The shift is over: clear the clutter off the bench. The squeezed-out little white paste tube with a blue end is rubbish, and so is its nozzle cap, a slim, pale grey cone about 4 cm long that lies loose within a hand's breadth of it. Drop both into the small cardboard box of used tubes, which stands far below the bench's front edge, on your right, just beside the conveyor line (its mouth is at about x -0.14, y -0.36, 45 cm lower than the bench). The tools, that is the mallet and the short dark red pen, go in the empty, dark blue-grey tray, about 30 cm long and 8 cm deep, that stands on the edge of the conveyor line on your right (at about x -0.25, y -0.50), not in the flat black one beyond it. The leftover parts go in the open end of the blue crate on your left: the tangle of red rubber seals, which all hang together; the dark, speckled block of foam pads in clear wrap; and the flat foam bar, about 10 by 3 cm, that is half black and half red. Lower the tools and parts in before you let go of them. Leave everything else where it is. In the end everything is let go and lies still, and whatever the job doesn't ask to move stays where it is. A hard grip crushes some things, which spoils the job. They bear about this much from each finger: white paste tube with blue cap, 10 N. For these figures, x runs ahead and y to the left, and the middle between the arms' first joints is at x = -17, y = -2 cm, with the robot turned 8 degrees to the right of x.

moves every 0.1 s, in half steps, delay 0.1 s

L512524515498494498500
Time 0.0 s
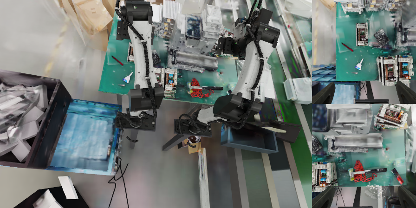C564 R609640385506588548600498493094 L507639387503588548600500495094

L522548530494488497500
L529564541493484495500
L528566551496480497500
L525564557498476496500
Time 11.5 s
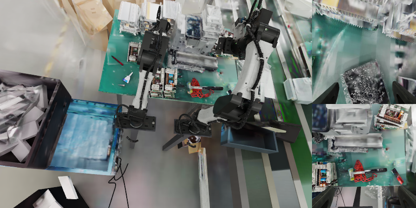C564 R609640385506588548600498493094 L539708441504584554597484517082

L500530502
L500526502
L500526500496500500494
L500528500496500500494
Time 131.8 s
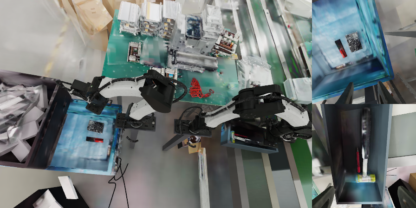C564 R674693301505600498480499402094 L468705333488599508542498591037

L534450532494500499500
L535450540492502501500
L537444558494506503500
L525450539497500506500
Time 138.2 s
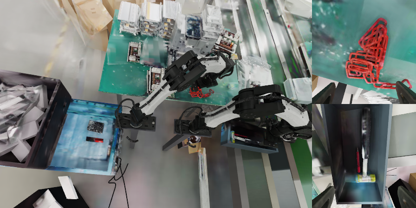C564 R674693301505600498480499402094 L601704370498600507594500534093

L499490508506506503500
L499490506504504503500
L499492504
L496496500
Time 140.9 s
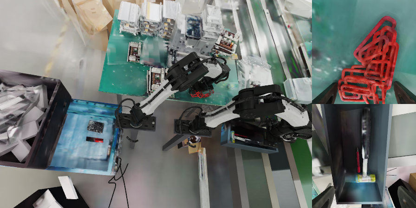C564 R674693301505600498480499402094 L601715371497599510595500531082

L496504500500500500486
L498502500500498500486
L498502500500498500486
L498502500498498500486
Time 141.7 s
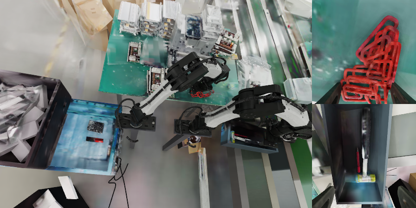C564 R674693301505600498480499402094 L601715371497599510595500531074

L496424499
L496400499
L502404502
L504420503
L500438500
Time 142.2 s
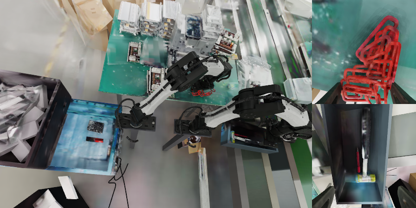C564 R674693301505600498480499402094 L600709370495599509595502531074

L500448502
L502450504
L505450505503500494490
L507454505503500494490
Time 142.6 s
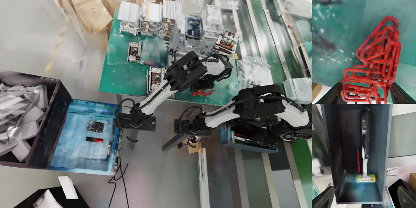C564 R674693301505600498480499402094 L600707370494599508595503530074

L504466503
L500484500
L498502498
L498508500
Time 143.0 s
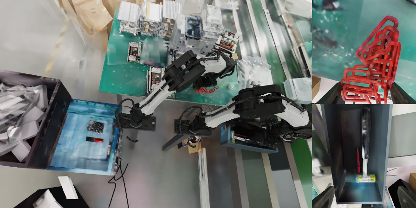C564 R674693301505600498480499402094 L600701370497599510595500531074

L500506500
L502506500
L502506500
L502506500
L500506502
L502506500
L502506500
L502506500
L475466509500496500490
L450424516500492500490
L416398518500488500490
L392376519500486496490
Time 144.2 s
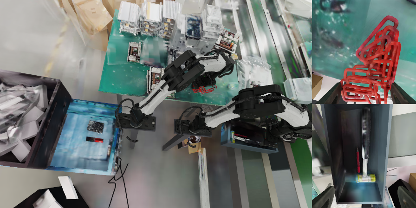C564 R674693301505600498480499402094 L595697372495599509594502534074

L386398510500488496490
L389436496498490500490
L391474483493492507490
L419496480491496509490
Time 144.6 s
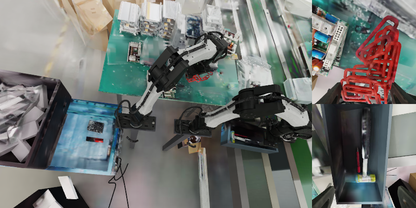C564 R674693301505600498480499402094 L579682376498599512591497542074

L423500483493496505490
L418500486496494502490
L404500486496492500490
L428494491500494498490
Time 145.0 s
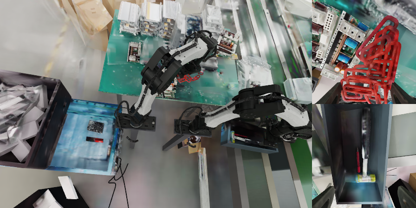C564 R674693301505600498480499402094 L566682374494599508588501547074

L433496492500494496490
L428502491498496498490
L414508488498494498490
L433504492500494496490
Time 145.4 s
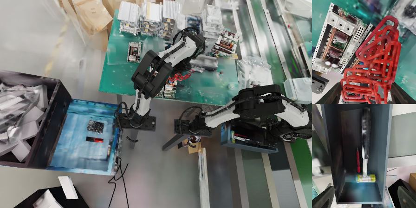C564 R674693301505600498480499402094 L553681374493599508585502552074

L436502490500496496490
L435504492500496496490
L418508490500494496490
L437506492
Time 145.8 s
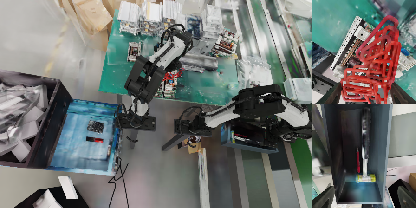C564 R674693301505600498480499402094 L541681374492599507581502558074

L440506491499498494490
L436508490499498494490
L422510487498496496490
L442508489
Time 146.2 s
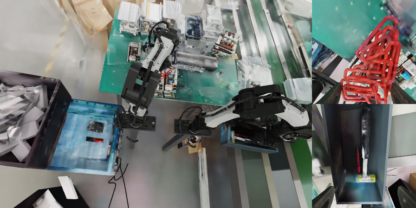C564 R674693301505600498480499402094 L528681373492599507577502563074

L446508487501500494490
L439510481499498494490
L423512477499494494490
L444508485
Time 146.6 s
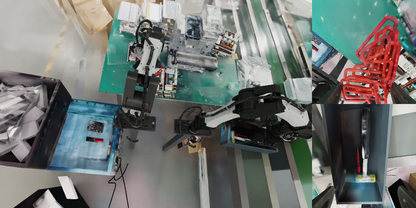C564 R674693301505600498480499402094 L516681372492599506573502568074

L449512478501502496490
L446514474501500494490
L432514470501496494490
L447510480
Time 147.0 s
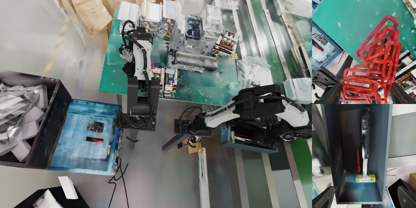C564 R674693301505600498480499402094 L504682367492600505568502573074

L453512478503502496490
L450516470503500496490
L437518463503496496490
L452514474506500497490
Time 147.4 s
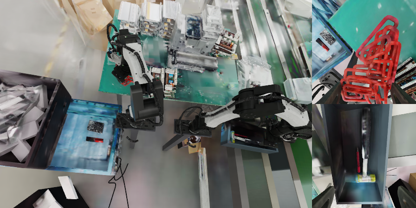C564 R674693301505600498480499402094 L495683363492600503564503577074

L458514471506502497490
L455516465508500497490
L446518454508496497490
L460516469508500497490
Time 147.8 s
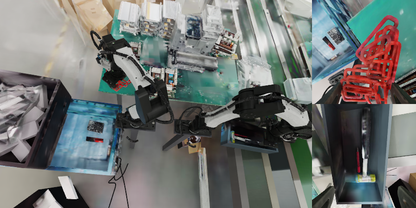C564 R674693301505600498480499402094 L484684354492600501557503582074

L466518466508502497490
L465518460508502499490
L457522447510496499490
L469518462510500501490
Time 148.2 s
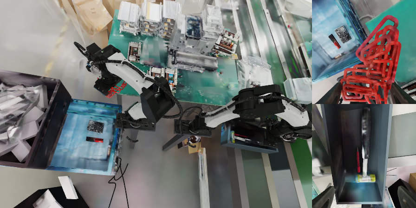C564 R674693301505600498480499402094 L477686344493600500552503586074

L473518461510504501490
L474518455510504501490
L468522439510498501490
L476518457508502503490
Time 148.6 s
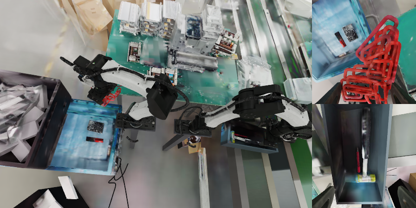C564 R674693301505600498480499402094 L472688334494600500546502589074

L481520458508506503490
L480520454511506505490
L476524436510500503490
L480520454509504505490
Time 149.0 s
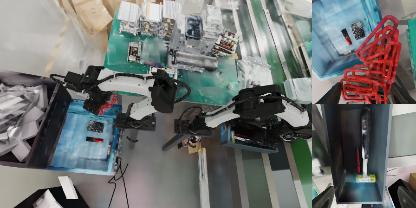C564 R674693301505600498480499402094 L469690322494600500541502591074

L479522458509506505490
L478530452508506503490
L474536437510500501490
L478532454508502503490
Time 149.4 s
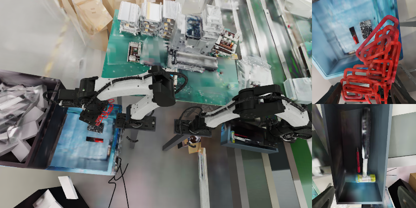C564 R674693301505600498480499402094 L467692311494600500536502593074

L475538459509504505490
L473544457509504507490
L471554443509500505490
L475546459509502507490
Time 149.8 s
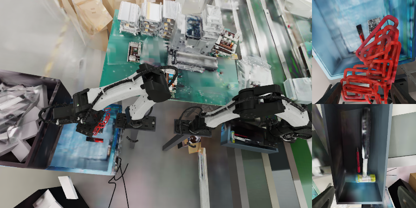C564 R674693301505600498480499402094 L464697301496600501533501595074

L474552465507504509490
L472560465507504511490
L475574457509500507490
L476562469507500507490
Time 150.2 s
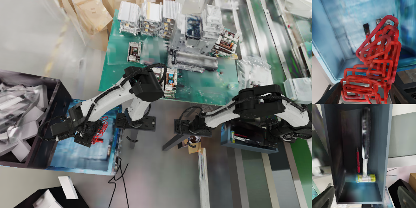C564 R674693301505600498480499402094 L463705293496600502530499595074

L475566477505502511490
L475574481505502511490
L479590476507500509490
L482574482507500509490
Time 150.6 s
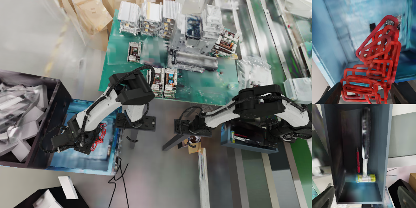C564 R674693301505600498480499402094 L461716288496600502529499596074

L481574490506502513490
L479578495504504514490
L484594498505502511490
L486576500505502509490
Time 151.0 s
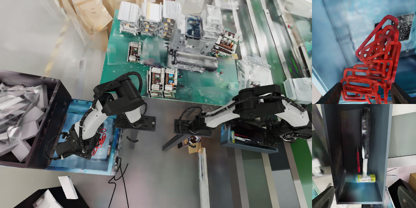C564 R674693301505600498480499402094 L460727285496600503529499596074

L484574500503502512490
L482578500502502514490
L488594503503502512490
L493576507505502509490
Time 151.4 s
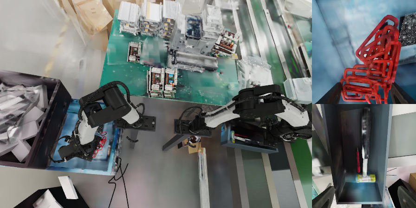C564 R674693301505600498480499402094 L460740285496600502529499596074

L488574503503502512490
L484576500502502514490
L490588503503500512490
L495574505505500509490
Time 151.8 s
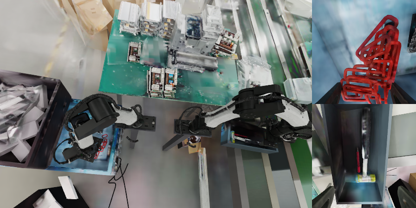C564 R674693301505600498480499402094 L460752284496600502529499596074

L490560503503502512490
L484550500504502514490
L482548500504502514490
L484542502503502512490
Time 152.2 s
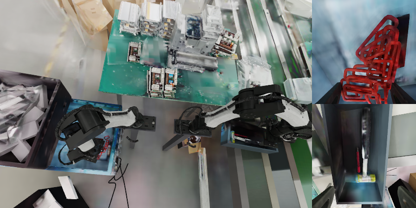C564 R674693301505600498480499402094 L461761284496600502529499596074

L482534502503502512490
L484528504505502511490
L487526506505502509490
L489524507505502509490
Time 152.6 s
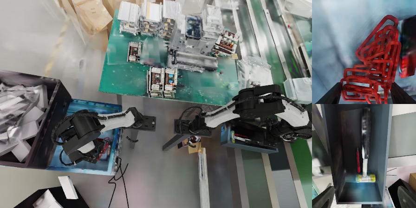C564 R674693301505600498480499402094 L460765283495600501529500596074

L493526509507502509490
L493526509507502507490
L493520511507500507490
L493514511507500507490
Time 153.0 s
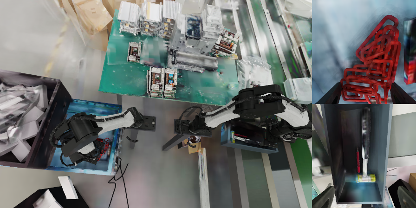C564 R674693301505600498480499402094 L459768283494600501529500596074

L493508511507500507490
L496508513507500507516
L498508514507500507516
L498508514507502507512
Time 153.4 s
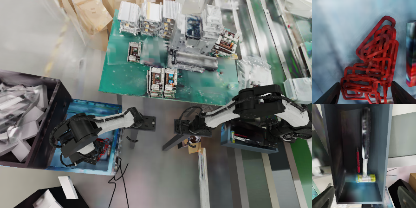C564 R674693301505600498480499402094 L459768283493600501529501596088

L502508514507500505500
L505506511506500501500
L507502509
L507500507
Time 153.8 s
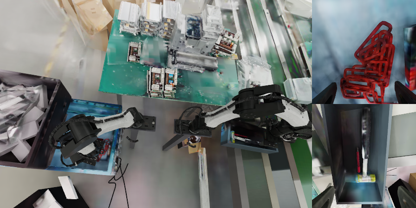C564 R674693301505600498480499402094 L458769284491599504529499596089

L507500505
L504500503
hold
hold
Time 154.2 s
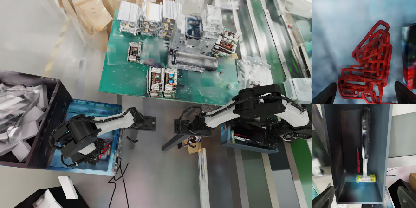C564 R674693301505600498480499402094 L458769284491599504529499596089

hold
L503454506
L503406510
L497362508
L491342505
L493346507
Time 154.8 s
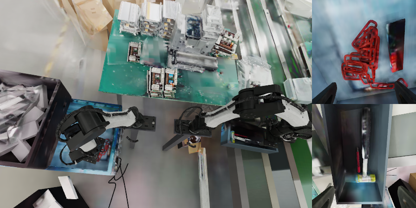C564 R674693301505600498480499402094 L457752283488599502529502596089

L515354520505500491500
L528358527508500487500
L523354523508498487500
L512394517505498491500
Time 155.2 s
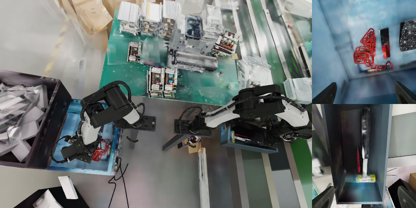C564 R674693301505600498480499402094 L458730284488599502530501595089

L510436515505498491500
L514476516505498491500
L508486513503498494500
L497484504
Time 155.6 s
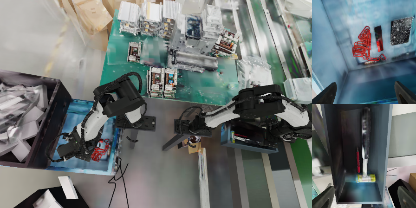C564 R674693301505600498480499402094 L460725286491599504530498595089

L492484503
L490484499
L489484495
L489486491
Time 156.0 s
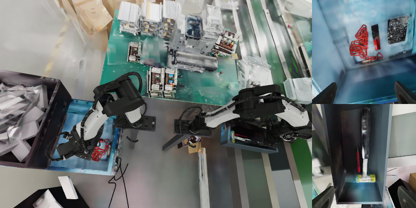C564 R674693301505600498480499402094 L460724287492600505529497596089

L493492493
L498496496
hold
hold
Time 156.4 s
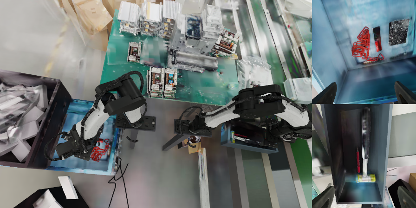C564 R674693301505600498480499402094 L459723286491599504529498596089

hold
hold
hold
hold
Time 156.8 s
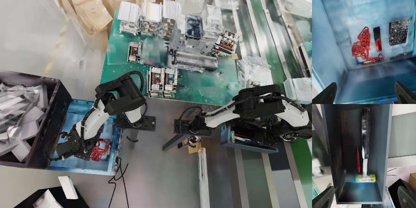C564 R674693301505600498480499402094 L459722286491599504529498596089

hold
hold
hold
hold
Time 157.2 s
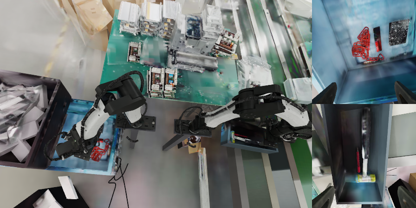C564 R674693301505600498480499402094 L459722286491599504529499596089

hold
hold
hold
hold
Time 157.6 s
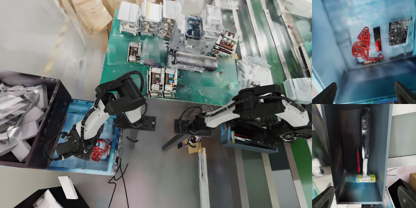C564 R674693301505600498480499402094 L459722286491599504529499596089

done
